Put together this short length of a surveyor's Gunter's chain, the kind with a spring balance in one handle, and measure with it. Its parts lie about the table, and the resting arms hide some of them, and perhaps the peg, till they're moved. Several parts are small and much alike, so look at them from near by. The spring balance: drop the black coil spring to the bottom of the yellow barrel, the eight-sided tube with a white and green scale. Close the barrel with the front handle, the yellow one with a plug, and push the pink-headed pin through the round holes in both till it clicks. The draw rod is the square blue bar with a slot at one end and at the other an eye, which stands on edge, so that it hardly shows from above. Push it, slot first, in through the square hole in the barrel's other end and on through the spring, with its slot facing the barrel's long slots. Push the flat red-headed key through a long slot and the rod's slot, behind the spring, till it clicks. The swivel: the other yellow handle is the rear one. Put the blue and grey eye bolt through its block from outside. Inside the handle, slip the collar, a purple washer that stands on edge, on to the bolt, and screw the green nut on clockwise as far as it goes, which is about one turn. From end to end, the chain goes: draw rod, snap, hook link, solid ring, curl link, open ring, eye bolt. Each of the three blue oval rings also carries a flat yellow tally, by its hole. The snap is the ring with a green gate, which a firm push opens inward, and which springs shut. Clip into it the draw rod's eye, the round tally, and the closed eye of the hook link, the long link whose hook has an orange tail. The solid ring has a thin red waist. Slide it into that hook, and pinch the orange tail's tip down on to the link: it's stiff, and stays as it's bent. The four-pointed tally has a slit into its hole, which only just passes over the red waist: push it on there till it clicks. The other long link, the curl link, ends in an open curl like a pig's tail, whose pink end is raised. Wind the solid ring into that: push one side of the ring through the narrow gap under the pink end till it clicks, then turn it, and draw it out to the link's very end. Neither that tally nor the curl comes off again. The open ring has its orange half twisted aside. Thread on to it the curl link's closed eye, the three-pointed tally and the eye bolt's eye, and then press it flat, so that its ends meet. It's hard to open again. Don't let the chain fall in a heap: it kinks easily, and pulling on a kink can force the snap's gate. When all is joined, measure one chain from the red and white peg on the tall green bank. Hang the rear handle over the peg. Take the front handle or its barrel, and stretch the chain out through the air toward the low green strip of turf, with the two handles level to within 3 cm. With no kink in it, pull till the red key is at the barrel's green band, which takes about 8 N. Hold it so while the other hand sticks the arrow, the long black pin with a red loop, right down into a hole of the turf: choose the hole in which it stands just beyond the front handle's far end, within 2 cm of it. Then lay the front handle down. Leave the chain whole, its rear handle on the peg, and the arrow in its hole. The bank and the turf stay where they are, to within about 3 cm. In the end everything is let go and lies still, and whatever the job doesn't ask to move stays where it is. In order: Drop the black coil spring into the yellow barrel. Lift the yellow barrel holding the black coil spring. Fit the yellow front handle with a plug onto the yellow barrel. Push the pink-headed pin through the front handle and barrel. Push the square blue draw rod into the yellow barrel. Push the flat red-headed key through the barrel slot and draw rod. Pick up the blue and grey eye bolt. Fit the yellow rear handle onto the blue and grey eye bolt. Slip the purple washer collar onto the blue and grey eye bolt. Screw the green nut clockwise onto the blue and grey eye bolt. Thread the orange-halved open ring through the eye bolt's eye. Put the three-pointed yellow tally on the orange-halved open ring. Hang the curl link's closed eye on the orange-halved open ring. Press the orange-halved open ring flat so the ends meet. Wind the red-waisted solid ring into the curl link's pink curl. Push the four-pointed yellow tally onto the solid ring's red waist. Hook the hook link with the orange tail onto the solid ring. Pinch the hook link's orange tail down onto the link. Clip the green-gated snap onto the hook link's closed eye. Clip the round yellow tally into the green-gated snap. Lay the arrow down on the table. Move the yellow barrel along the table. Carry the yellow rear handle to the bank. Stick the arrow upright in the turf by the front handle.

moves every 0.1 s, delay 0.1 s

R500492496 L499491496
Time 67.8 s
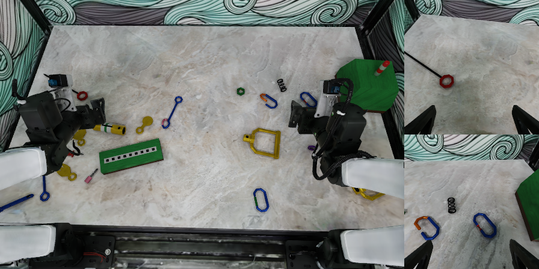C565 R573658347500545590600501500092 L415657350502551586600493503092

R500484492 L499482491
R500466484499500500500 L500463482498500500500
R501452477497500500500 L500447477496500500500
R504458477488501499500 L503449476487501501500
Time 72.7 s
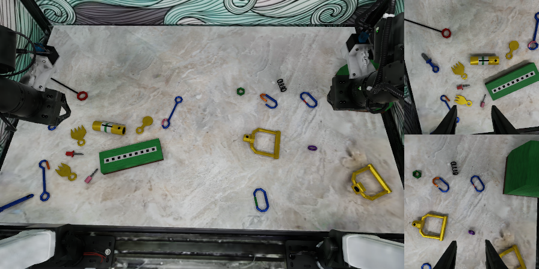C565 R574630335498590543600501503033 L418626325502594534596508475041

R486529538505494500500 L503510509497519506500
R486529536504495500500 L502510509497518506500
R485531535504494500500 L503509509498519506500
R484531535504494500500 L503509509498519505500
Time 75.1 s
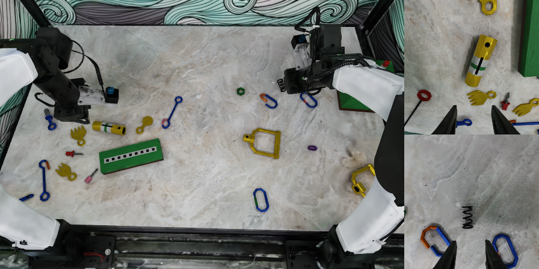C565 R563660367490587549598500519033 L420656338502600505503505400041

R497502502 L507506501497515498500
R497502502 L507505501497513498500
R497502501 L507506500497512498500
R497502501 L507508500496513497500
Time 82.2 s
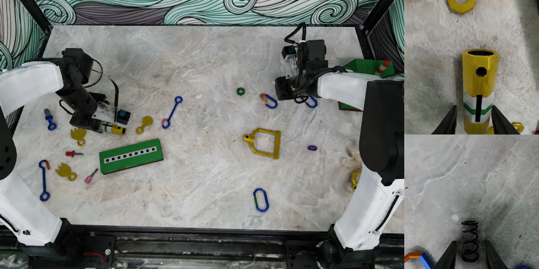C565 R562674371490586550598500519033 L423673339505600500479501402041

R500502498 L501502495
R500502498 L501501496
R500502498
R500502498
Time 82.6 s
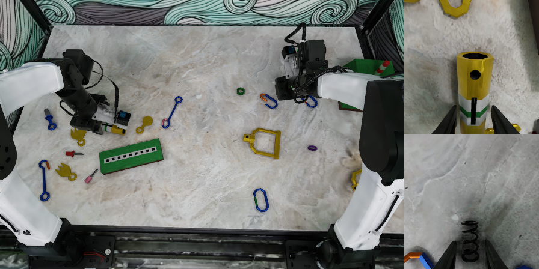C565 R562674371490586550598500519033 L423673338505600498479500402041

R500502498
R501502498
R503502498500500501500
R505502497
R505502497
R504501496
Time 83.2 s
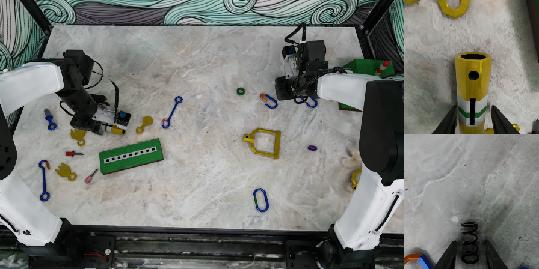C565 R562674371490585552598500519033 L424673338505600498479499402041

R503502495
R503502495
R503502495
R502502495
R503502495
R502502495
R502502495
R502502495
R502502495
R502502495
R502502495
R502502495
R502502495
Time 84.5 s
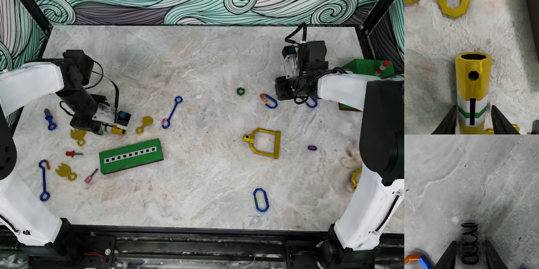C565 R562674371489585552598500519033 L424673338505600498479499402041

R502501495
R502501496
R501501496
R501501496
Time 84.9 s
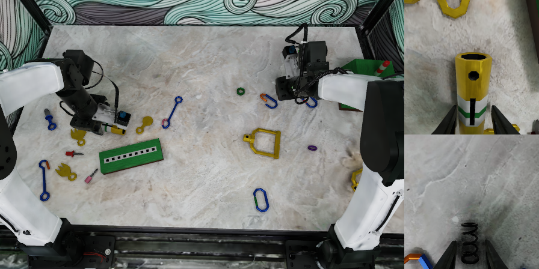C565 R562674371489585552598501520033 L424673338505600498479499402041

R502501496
R502501496
R502501497
R501501497
R501501497
R502501497
R501501497
R501501497
R501501497
R501501496
R501502495497500499500
R501502495
R501502495
R501502495
R501502495
R501502496
R501502497
R501502498
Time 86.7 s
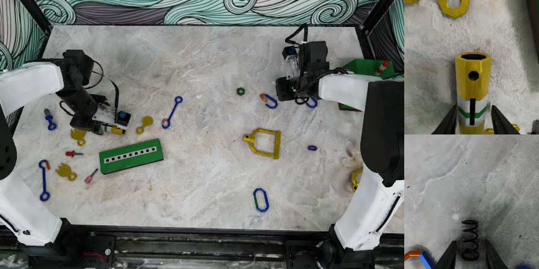C565 R562674371489585551598501520033 L424673338505600498479499402041

R501501498
R501501498
R501502498
R501502498
R501501499
R501501498
R501501498
R501502498
R501502499
R501502499499501500468 L500500500500500500460
R501501499499501500468 L500500500500500500460
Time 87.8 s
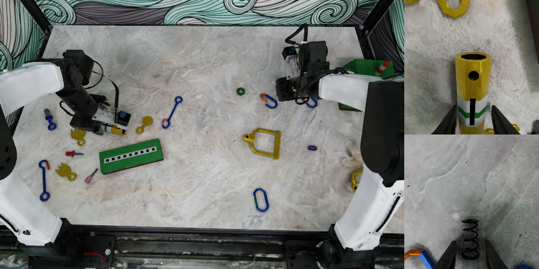C565 R562674370489585551598500520019 L424673338505600498479499402028

R499502499499500500483 L500500500500500500472
R499501499499500500482 L500500500500500500472
R499501499499500500482 L500500500500500500472
R498492499 L500491500
R498483499 L500482501
R494472496497503507490 L511477506505495495490
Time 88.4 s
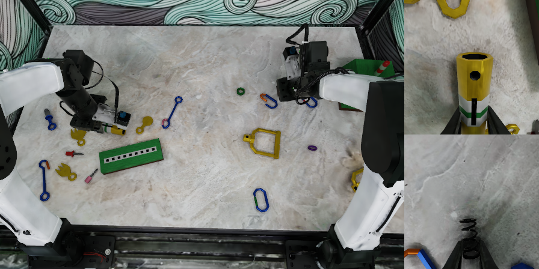C565 R562674369489586549598501520019 L423673337505600496479498402028

R489461496496505513490 L521472516512491491490
R485455498496508519490 L530473522517488487490
R482450504499510522490 L535475526520487483490
R479446509501511523490 L537479527520487481490
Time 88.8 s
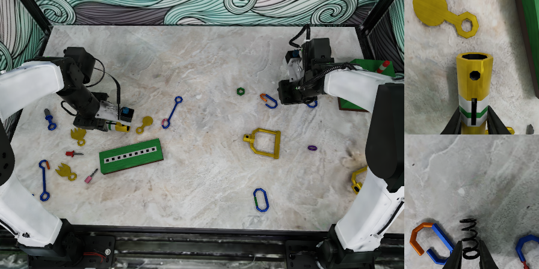C565 R560671361481592535598515512019 L430669339513599504487506401028

R477445510501512524490 L539480529520487479490
R476445510500512524490 L541478531520487477490
R476445509499512523490 L542473533521488476490
R474445507497512523490 L543470533521489474490
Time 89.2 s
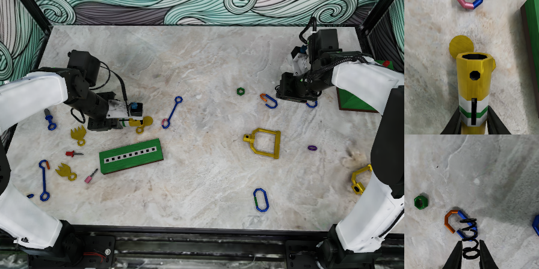C565 R555663357467590529594535497019 L441670341528595516501516401028

R472445506497511522490 L544467533521490473490
R472446504496511522490 L545465530520492471490
R471446503495511521490 L546463530519493471490
R470447502494511520490 L546460528519495470490
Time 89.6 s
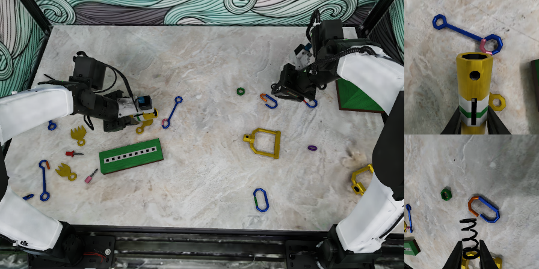C565 R548654353453586519583551477019 L454668344548583528517523404028

R470447502493511520490 L547457526518497469490
R468448500492511519490 L546455523517499468490
R465449498491510519490 L546453521517500467490
R463450497491509518490 L546453518516503467490
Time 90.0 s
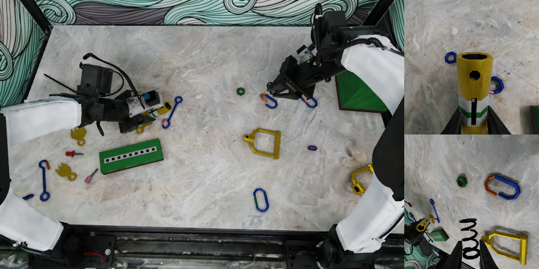C565 R543647350443581513572557460019 L464665345564569534526522406028

R463451496490509518490 L546455514514505468490
R463453495489509517490 L546458510512507469490
R462454495488509517490 L544461505511509469490
R461455495487508516490 L542462500510511470490
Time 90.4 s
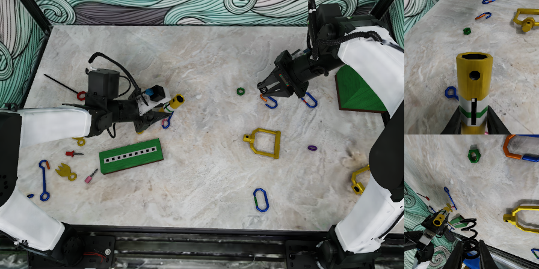C565 R534639345433575504559556442019 L477660345581549533528517406028

R461456494486508515490 L541461497509513470490
R460458494485508515490 L539460494509515472490
R460462493484508514490 L538460490509517473490
R460464492482507514490 L535461485509519475490
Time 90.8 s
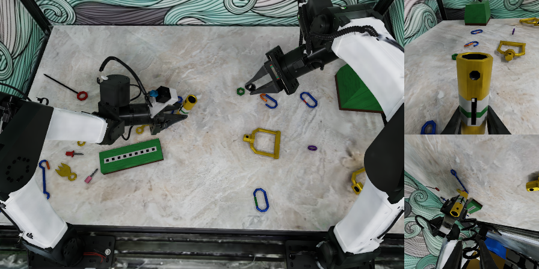C565 R523629340425566495546547425019 L490658341594527520519507402028

R460464493482507513490 L533463482508520476490
R459465493481507513490 L522465488510515481490
R460467493481506512490 L512466496511510486490
R469473497487504510490 L505467504513505490490
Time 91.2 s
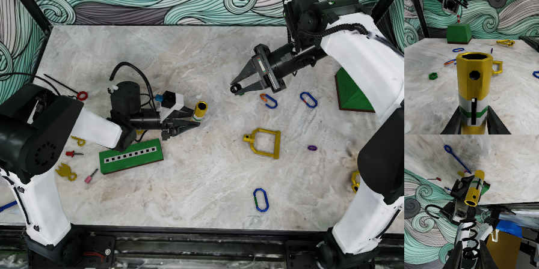C565 R514623335419558487538534414019 L496656335599515507507501400028

R472475500489504509490 L503470507513502493490
R474476500491503508490 L502475508512501494490
R474476500491503508490 L501477508511500495490
R475478501494502508490 L501478508511500495490
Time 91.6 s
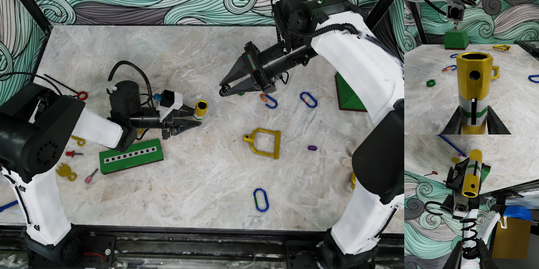C565 R508619332417552482533522408019 L496654335599512506505502400028

R479485504496501508490 L501478508511500495490
R481490506499501507490 L501479508511500495490
R482493508501500507490 L501479508511500496490
R482496508502500507490 L501479507511500496490
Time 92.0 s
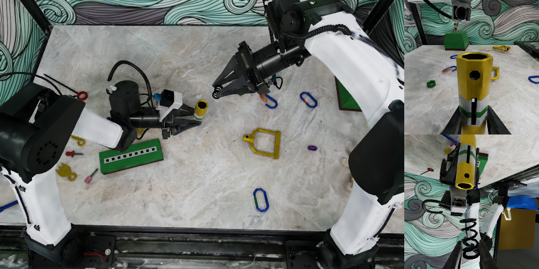C565 R505618331415549480531514406019 L496654335599512506505502400028

R482498507501500507490 L501480508511500496490
R482500506501500506490 L501480507511500496490
R484498507502499506490 L501480508511500496490
R486496508504499506490 L501480507511500496490
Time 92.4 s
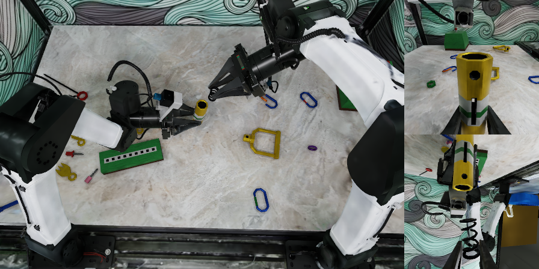C565 R503619331414547478529510405019 L496654335599512506505502400028

R488494509505499506490 L501480507511500496490
R489494508506499506490 L501480507511500496490
R489493508506499506490 L501480507511500496490
R489494507506499505490 L501480507511500496490
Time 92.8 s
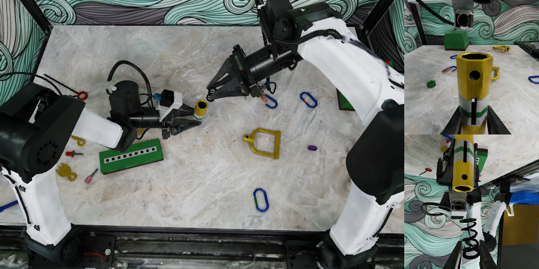C565 R503620331414546478529509405019 L496653335599511506505503400028

R490492507506498505490 L501481507510500496490
R490492507506498505490 L501483506509500497490
R490492507506498505490 L500488504506500498490
R490492507506498505490 L500491502504500498490
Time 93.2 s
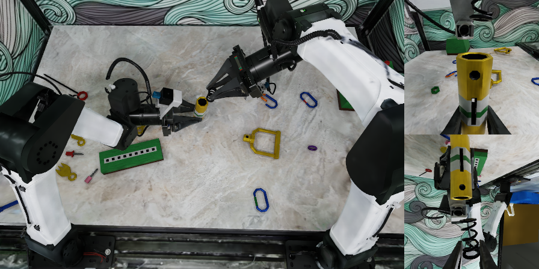C565 R503620331414546478529509405019 L497651336599509506505508400028

R490491507506498505490 L499492502504500499490
R490491507506498506490 L500492502504500499490
R490491507506498506490 L499493502503500499490
R490491507507498506490 L500493502503499499490
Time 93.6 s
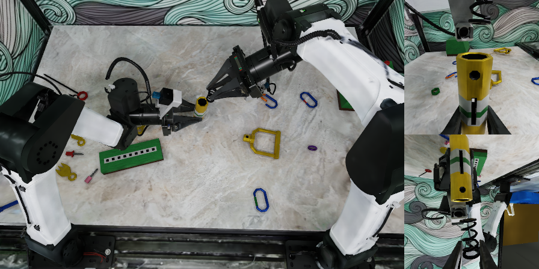C565 R503620331414546478529509405019 L497650336599509505505509401028

R490491507507498505490 L500493502503499499490
R490491507507498505490 L500493502503499499490
R490491507507498505490 L499494503
R490491507507498505490 L499494503
R490491507507498505490 L499494503
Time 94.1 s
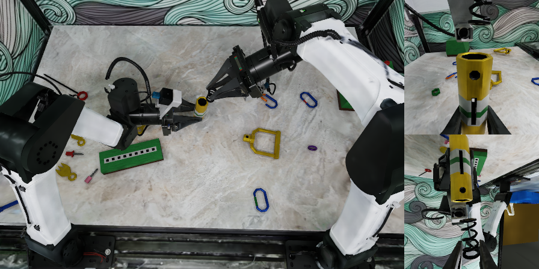C565 R502620331414546478529509405019 L497650336600508505505510401028

R491491507507499505490 L499494503
R493492507506499504490 L499495502
R496494505504500503490 L500495502
R498495504502500502490 L500495502
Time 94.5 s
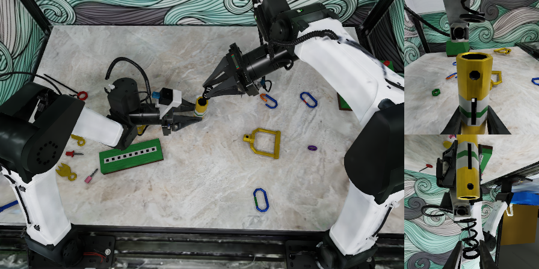C565 R501619332413544479530514406019 L497650336600508505505510401028

R498496503 L499495502
R498497503 L499495503
R499497502 L499495502
R499497502 L500495502
R499497502 L500495502
R499497502 L500495502
R499497502 L499495502
R499497502 L499495503
R499498502 L499495502
